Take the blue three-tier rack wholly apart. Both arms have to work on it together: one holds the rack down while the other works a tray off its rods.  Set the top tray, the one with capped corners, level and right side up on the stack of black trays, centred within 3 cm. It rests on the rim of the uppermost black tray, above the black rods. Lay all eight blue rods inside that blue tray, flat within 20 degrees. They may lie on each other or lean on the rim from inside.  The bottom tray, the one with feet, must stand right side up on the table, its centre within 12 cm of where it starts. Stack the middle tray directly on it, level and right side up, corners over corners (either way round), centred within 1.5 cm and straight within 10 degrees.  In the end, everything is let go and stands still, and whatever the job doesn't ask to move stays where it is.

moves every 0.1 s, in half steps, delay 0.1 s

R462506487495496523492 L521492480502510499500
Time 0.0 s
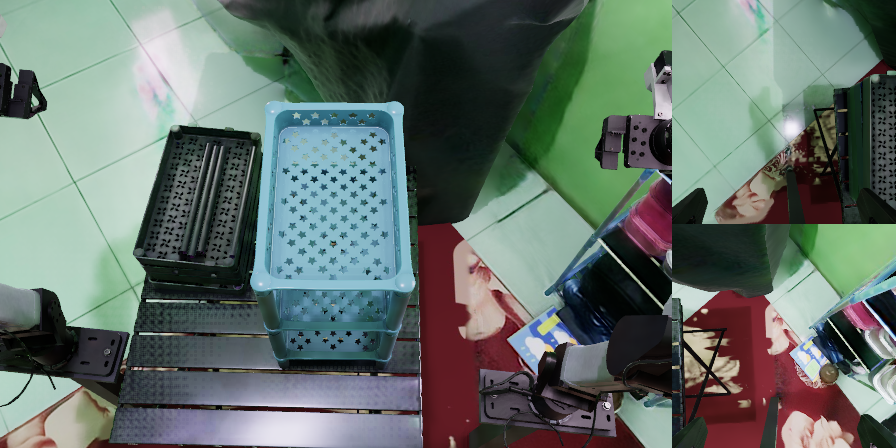C561 R603661368503589545600500492095 L383663391506589545599499488095

R422510475492492545492 L544486460503518501500
R377514461487488570478 L579468427509532503491
R345514450484484585483 L602454401514542504491
R331510447484482592474 L609444390518542504489
R329502447485482594483 L604444394521538506493
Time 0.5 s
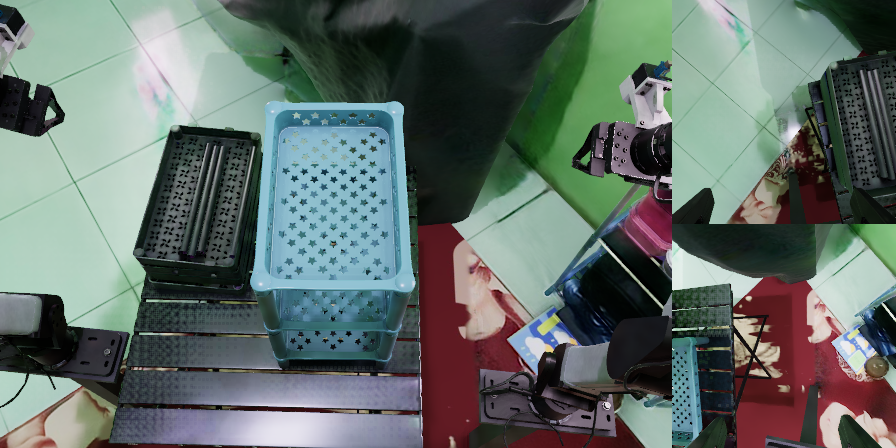C561 R589664365475589539596528496068 L397657381515586549595502468085

R334496452487484593474 L604444407523534505490
R338492457487484593483 L602440420526530502494
R341486464489486594474 L610442426525532500491
R345480471491486594483 L615442428527534498493
R352480467492484589478 L625448427525538498490
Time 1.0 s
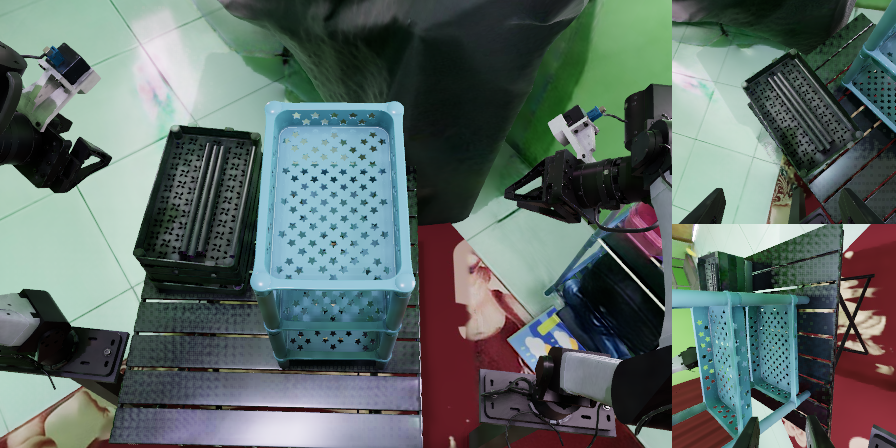C561 R559670355430567524569573497026 L425645359537577552572511432070

R360482460490482583486 L637458429523542501494
R394494455490482560485 L644464427523544501491
R428504454492484539494 L646464426523546499494
R463492478499490522500 L651466427524546496491
R480488492503494514500 L650464425523550494494
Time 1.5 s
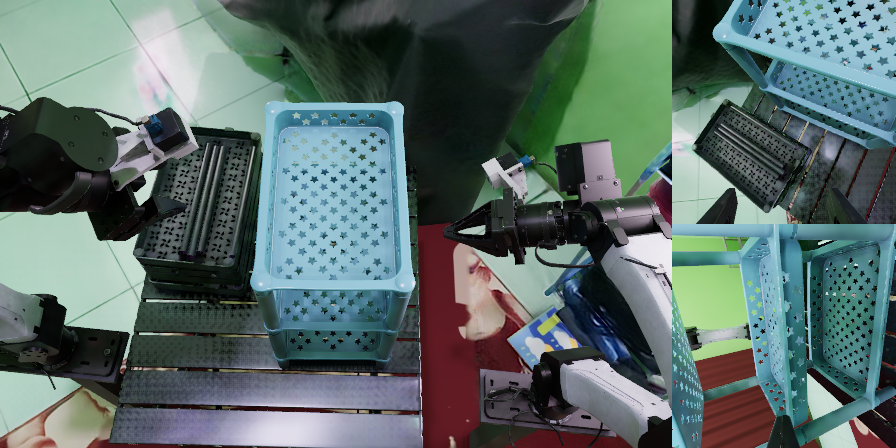C561 R538675344409540510539592493000 L456640340553574543540523411056

R490482501505498509500 L650470425524550496491
R493484498505496509500 L652478424523552501494
R494488494503496508500 L654476426522548495492
R493490492502494506500 L654474426518546490495
R496492493502496506500 L618478442510534486495
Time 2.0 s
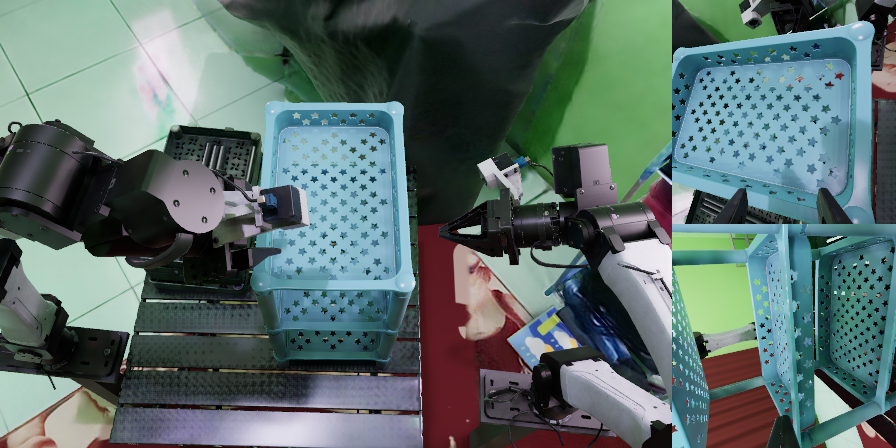C561 R537675345408537510536593493000 L487637325564569533510535407044

R496494495 L584482460506522485500
R499496496 L537488479503512491500
L521480487501506489500
L512482492499504490500
L510484492499504492500
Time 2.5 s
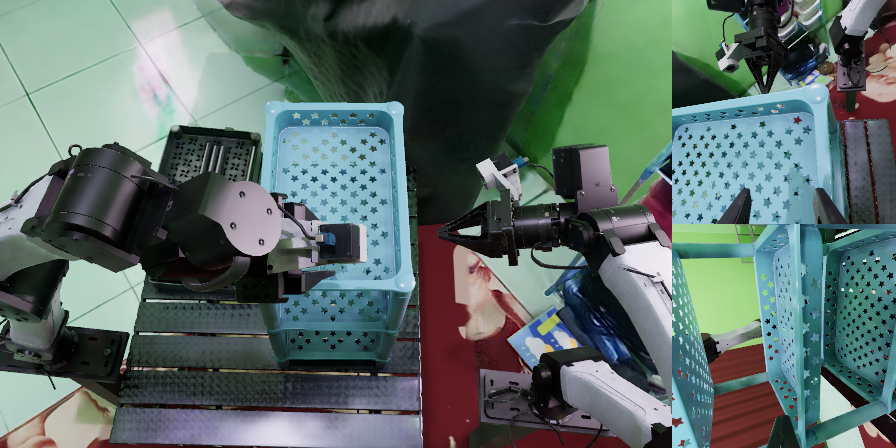C561 R537673344407534509534594494000 L499637319570566528501538408040

L510488492497504492500
L508490493498502494500
L507490496
L503492497
L503496497
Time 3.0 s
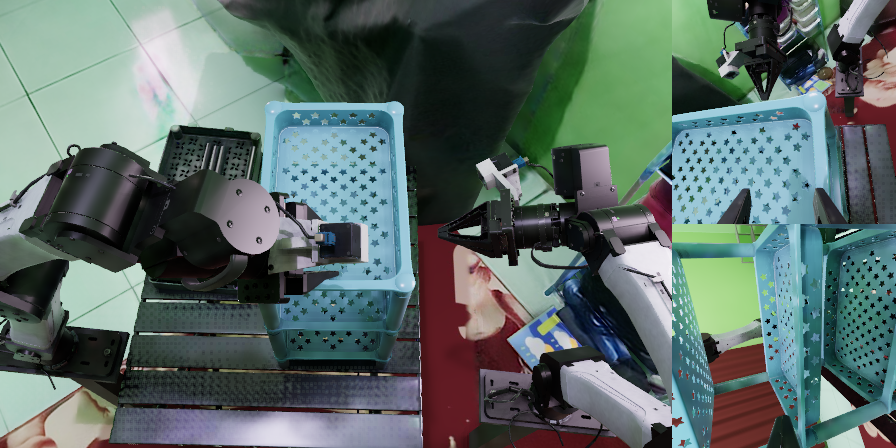C561 R537673344407534509534594494000 L500635318572564527501538407040

L503504497
L504506499
L502506499
L503506501
L503506501
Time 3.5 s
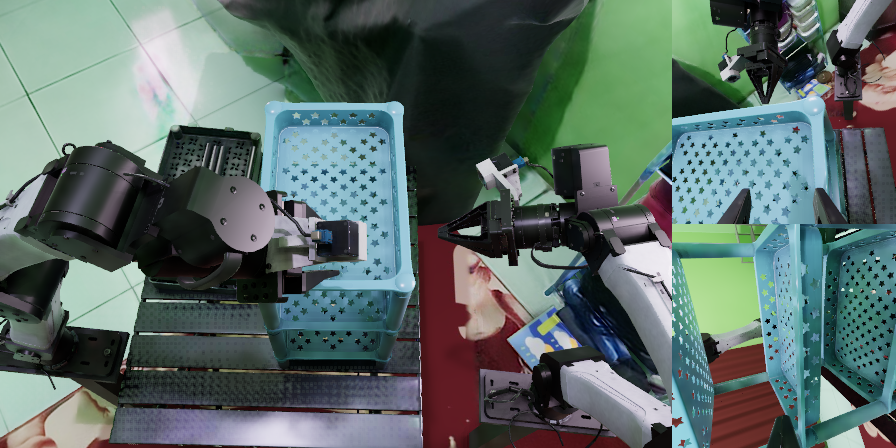C561 R537673344407534509534594494000 L501635318573563526501537407040

L501504502
hold
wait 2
R487496519504506499500 L510508492501500496500
R473490539506512500500 L522516482499500492500
R451492548507512502500 L528534476500502494500
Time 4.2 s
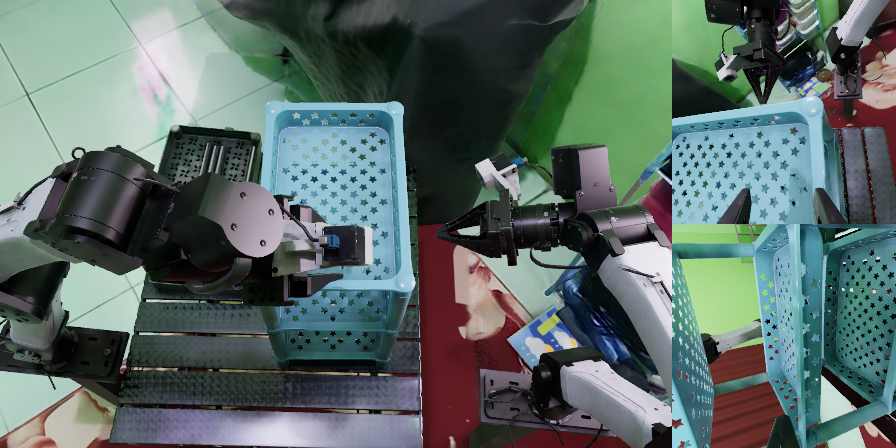C561 R536674344407535509534594494000 L502638317571565526500538407040

R436490555508514504500 L527526472499502490500
R430498550505510503500 L518520490498500488500
R431504546504508501500 L511516507498500488500
R447506532502506499500 L499510517499498490500
R463508521502504499500 L492502520500498494500
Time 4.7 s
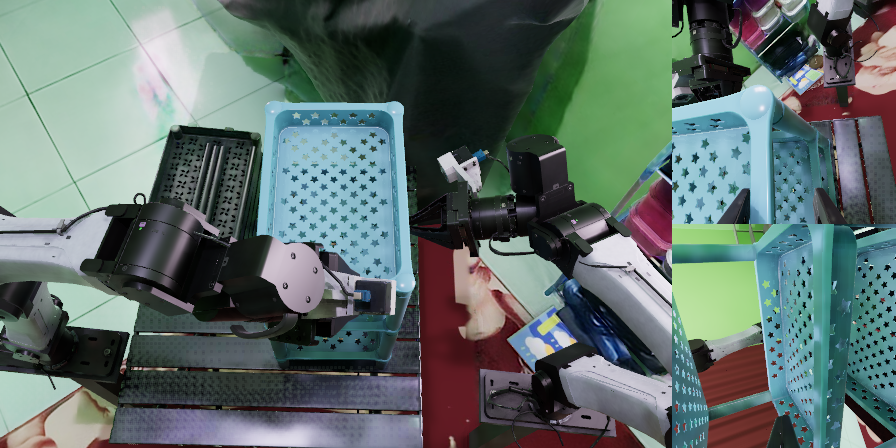C561 R523676348407535507535594494000 L507653313568569525495539408040

R482502516 L490488516499498492500
R490500516504506501500 L491480511499498492500
R497496516504506501500 L490476509499498492460
R496496514 L490478509498498494460
R498496513 L489482506499500496481
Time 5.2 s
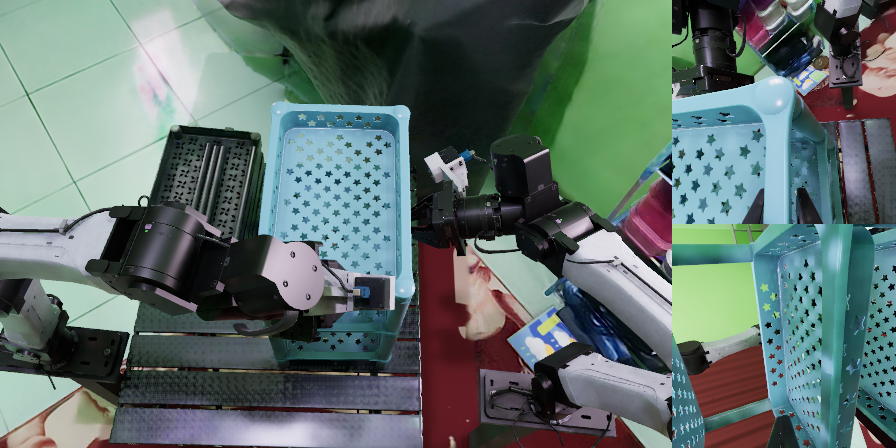C561 R520677348407536507535593494000 L507654315569567526497539408016

R497496511 L491494505499500498489
R497498509 L489490512499500498489
R498498507 L485486518499502498489
R499498504 L480486536
L473484553
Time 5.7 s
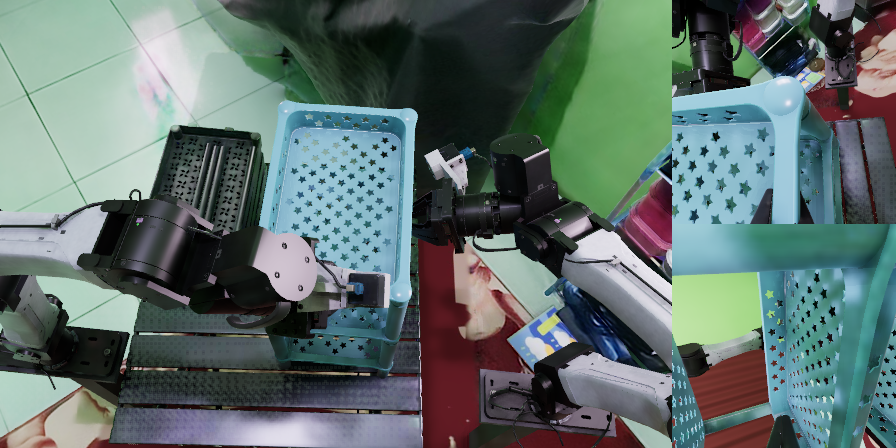C561 R519677350407535509535593494000 L506653315570567524495538408012

R482514502 L469486559
R461528504 L471486554501494496490
R471548501494502494500 L483486531500496494490
R492556501488506489500 L492486515500498494490
R511552503485510486500 L498484507500498494490
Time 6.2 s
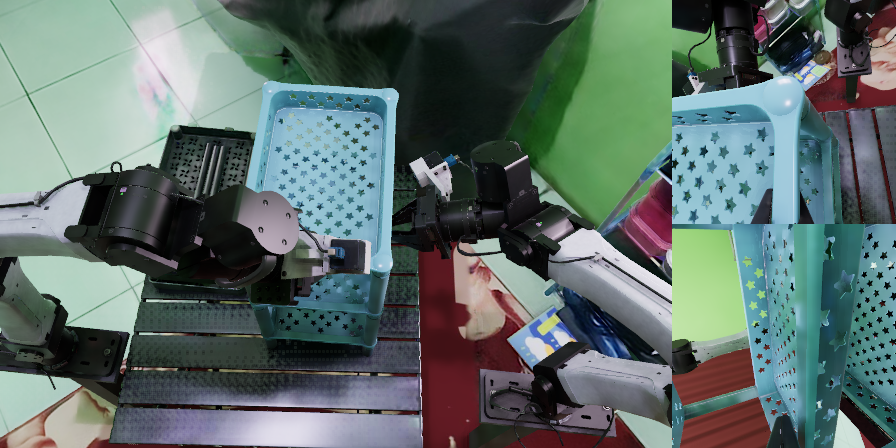C561 R515682349407537507537593493000 L501654324569569525495538408012

R518564496482508483500 L500484506500498494490
R518564496482508483500 L503482508503498495490
R517562494482508483500 L506482506504498494490
R517562494479508482500 L511480507508498493490
R519562494479508482500 L515478506511498494490
